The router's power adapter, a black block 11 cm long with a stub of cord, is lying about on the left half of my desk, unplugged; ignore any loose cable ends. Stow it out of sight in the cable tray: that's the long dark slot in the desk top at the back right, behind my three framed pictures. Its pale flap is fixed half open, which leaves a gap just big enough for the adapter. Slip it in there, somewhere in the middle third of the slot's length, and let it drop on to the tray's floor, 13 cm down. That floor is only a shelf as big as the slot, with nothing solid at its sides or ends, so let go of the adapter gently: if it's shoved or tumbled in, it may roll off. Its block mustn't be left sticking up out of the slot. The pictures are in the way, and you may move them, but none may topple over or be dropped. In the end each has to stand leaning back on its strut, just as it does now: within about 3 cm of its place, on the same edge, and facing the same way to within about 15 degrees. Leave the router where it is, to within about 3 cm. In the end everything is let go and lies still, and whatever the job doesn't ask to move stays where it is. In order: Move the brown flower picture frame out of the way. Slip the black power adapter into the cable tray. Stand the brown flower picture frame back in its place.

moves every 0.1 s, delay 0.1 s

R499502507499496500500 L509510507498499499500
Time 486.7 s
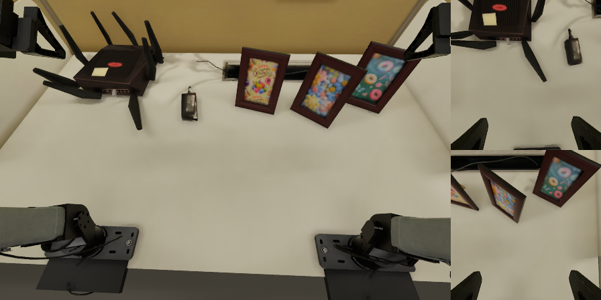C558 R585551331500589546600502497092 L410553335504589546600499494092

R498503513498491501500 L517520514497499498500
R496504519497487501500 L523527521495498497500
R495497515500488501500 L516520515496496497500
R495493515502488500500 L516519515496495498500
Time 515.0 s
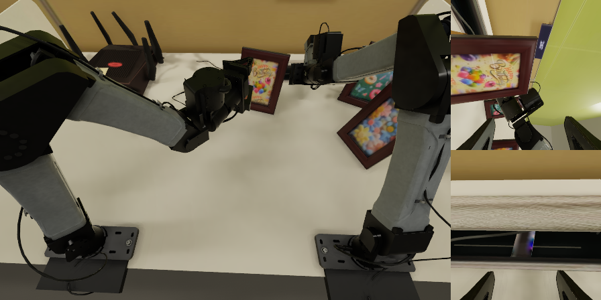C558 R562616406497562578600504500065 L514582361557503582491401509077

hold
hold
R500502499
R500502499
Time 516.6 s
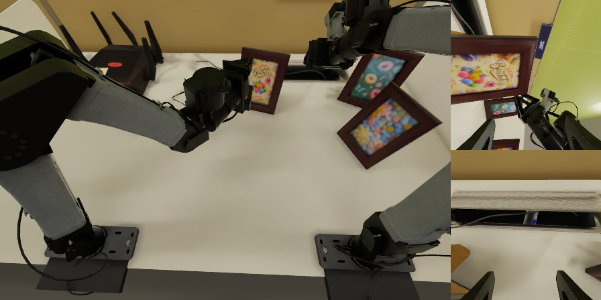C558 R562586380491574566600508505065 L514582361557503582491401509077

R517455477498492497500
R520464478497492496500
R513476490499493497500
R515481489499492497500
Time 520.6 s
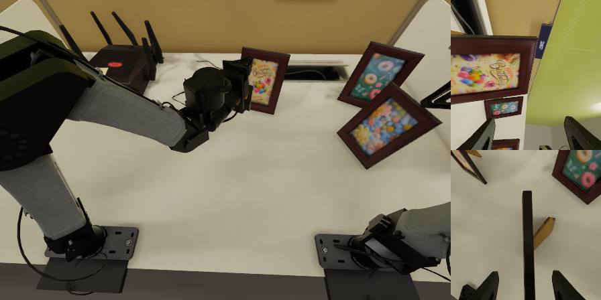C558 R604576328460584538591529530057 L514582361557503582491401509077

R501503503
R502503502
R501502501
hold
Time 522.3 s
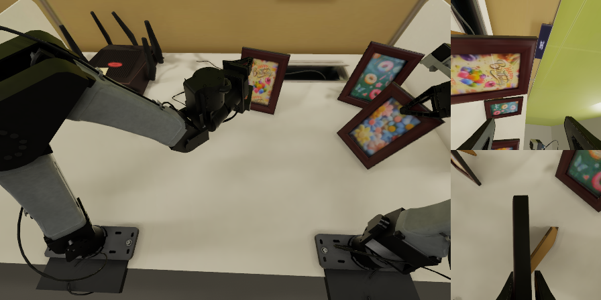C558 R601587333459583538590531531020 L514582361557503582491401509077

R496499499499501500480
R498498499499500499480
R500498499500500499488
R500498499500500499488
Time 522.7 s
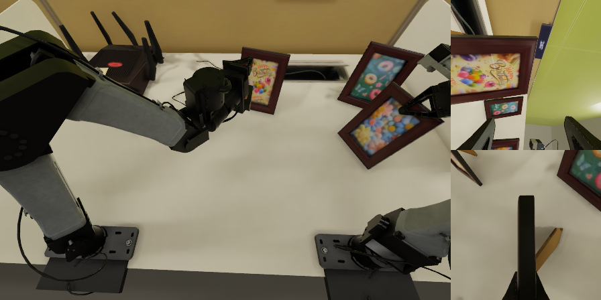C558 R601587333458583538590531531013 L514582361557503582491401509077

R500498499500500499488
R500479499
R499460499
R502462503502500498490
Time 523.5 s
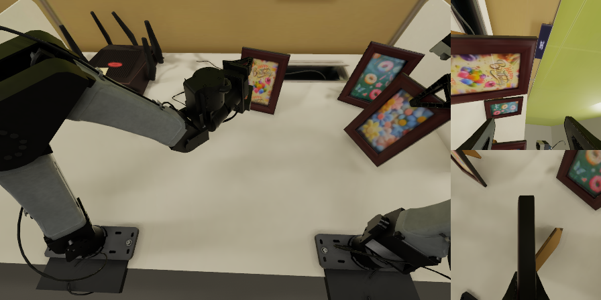C558 R601580332460584536591531529013 L514582361557503582491401509077

R501490505503499500490
R501492505503499500490
R500495504
R499498503
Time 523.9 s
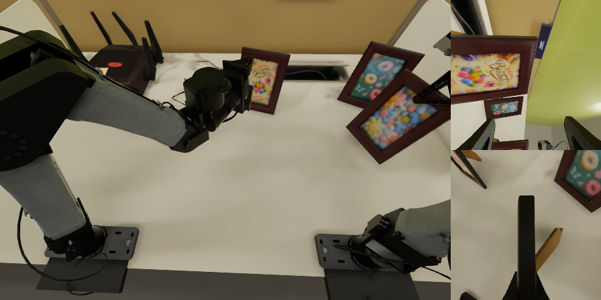C558 R601577332461584538591529530013 L514582361557503582491401509077

R499499502
hold
hold
hold
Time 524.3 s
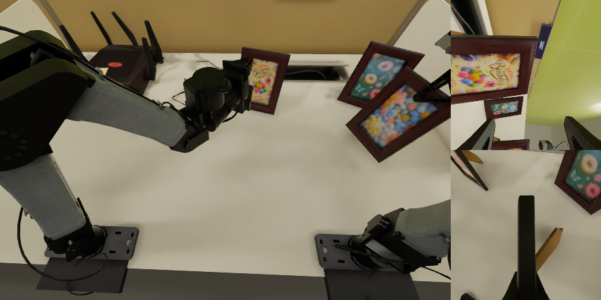C558 R601577333460583538591530530013 L514582361557503582491401509077

hold
hold
hold
R488501508500495500490
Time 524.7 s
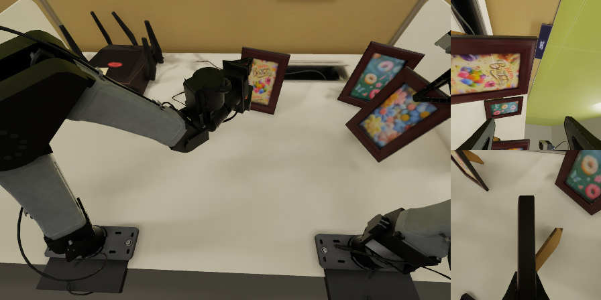C558 R601577333460583538590530531013 L514582361557503582491401509077

R475500516500489500490
R466498521500485500490
R465498522500485500490
R466498522501485499490
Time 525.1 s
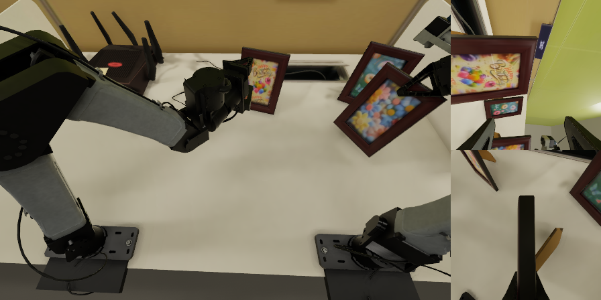C558 R591577339454583532585530544013 L514582361557503582491401509077

R466498523501485499490
R468500525500485499490
R470503527500486499490
R471505529500486499490
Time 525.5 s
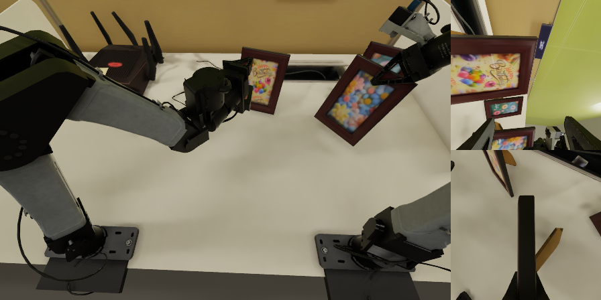C558 R579576347450583523575529559013 L514582361557503582491401509077

R481504520500490499490
R485506523500491499490
R487508527500491499490
R483511535501489499490
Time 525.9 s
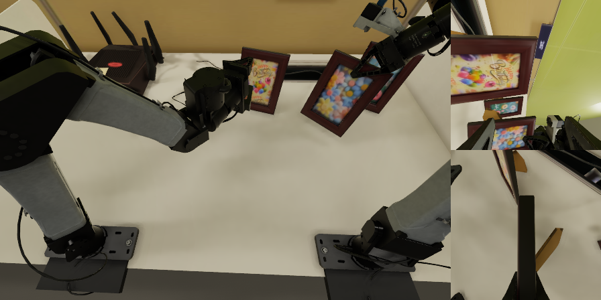C558 R572578356447583517567529568013 L514582361557503582491401509077

R487511524500492499490
R496517522500494499490
R504521523501496499490
R506521521501497499490
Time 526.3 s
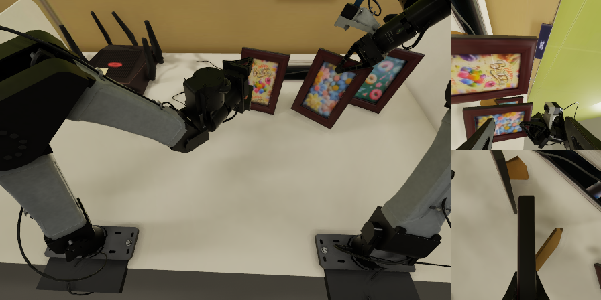C558 R569583365446583513561529574013 L514582361557503582491401509077

R504518512
R504509508
R503502506
R503502505
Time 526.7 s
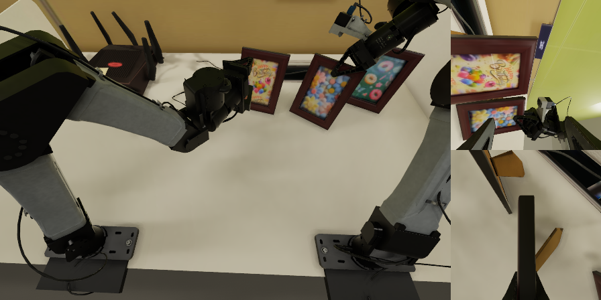C558 R570587367445583510560530574013 L514582361557503582491401509077

R503503504
R503503503
R503503503
R502503502500500500538
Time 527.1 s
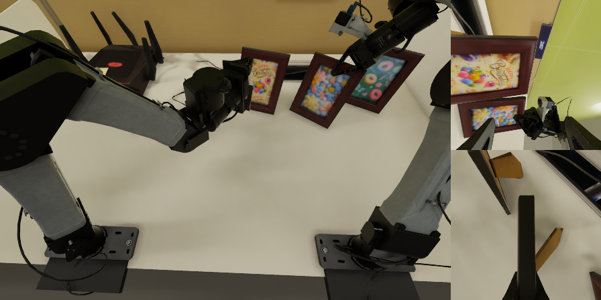C558 R570587368446583511560529575019 L514582361557503582491401509077

R502503501499500500538
R502502501499500500525
R502503499
R502503499
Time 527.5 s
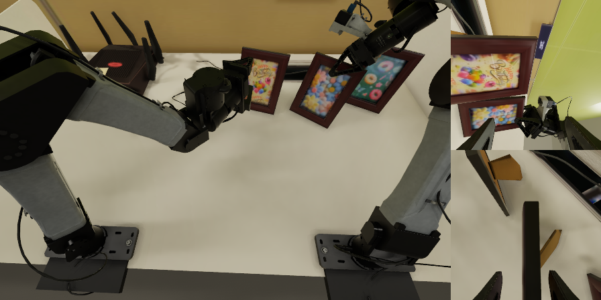C558 R570587369445583512560529575049 L514582361557503582491401509077

R501502498
R501502499504500495540
R501501500509501492540
R511484490508501491520
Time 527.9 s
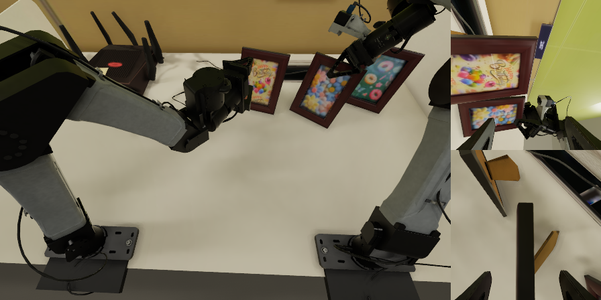C558 R571590371447583515560524576089 L514582361557503582491401509077

R517459482507501491500
R524444482508501492500
R530438486511501491500
R525453491510501492500
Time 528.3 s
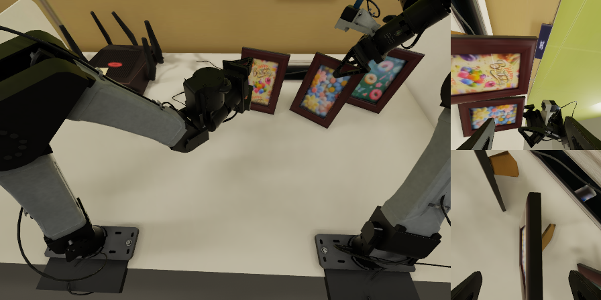C558 R575580366451586518561519577091 L514582361557503582491401509077

R514469494508500494500
R505483495505499496500
R503487494503500496500
R502487495503500497500
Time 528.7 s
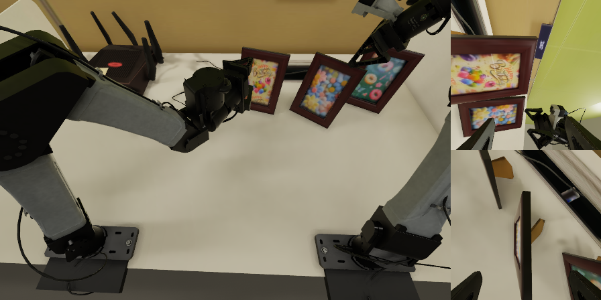C558 R578575366454586522561513578091 L514582361557503582491401509077

R503487495503500497500
R502487495503500497500
R501489497503500498500
R501493498
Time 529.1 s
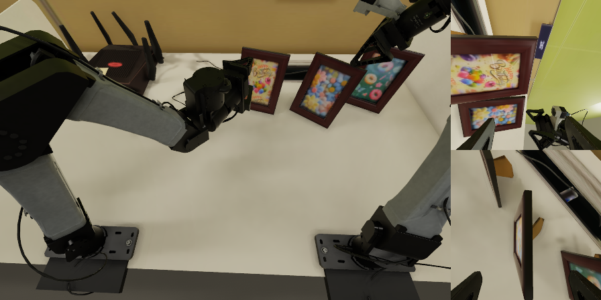C558 R579572365456586524562510578091 L514582361557503582491401509077

hold
R501502500
R501503500
R501502501
R501502501
R501502501
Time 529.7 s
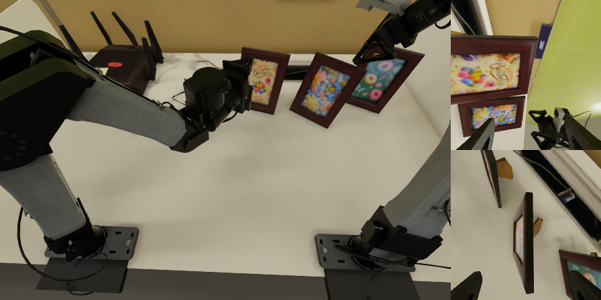C558 R579571365456586524562509578091 L514582361557503582491401509077

R500503501
R500503500
R500503500
R500503500
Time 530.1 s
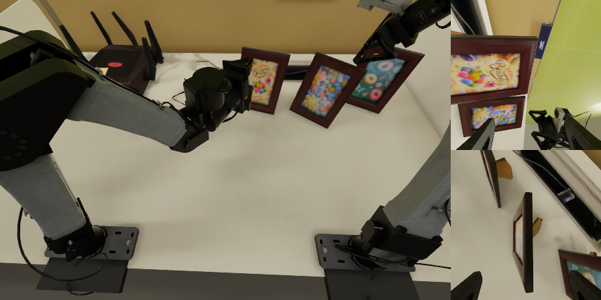C558 R579571365456586525562509578091 L514582361557503582491401509077

R500503500
R500503500
R499503500
R500503500
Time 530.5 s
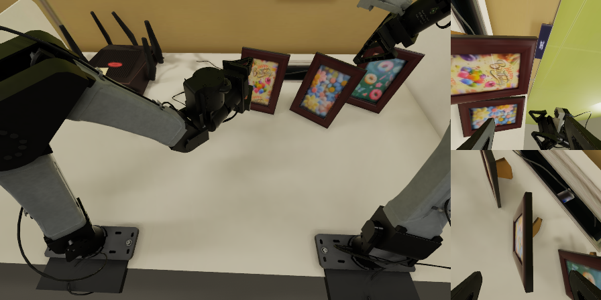C558 R579571365456586525562509578091 L514582361557503582491401509077

R499503500
R499503500
R499503500
R499503500
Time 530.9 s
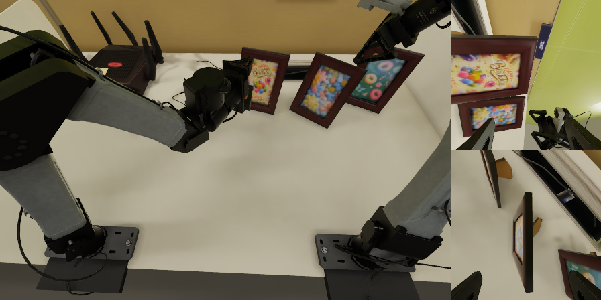C558 R579571365456586525562509578091 L514582361557503582491401509077

R499503500
R499502500
done
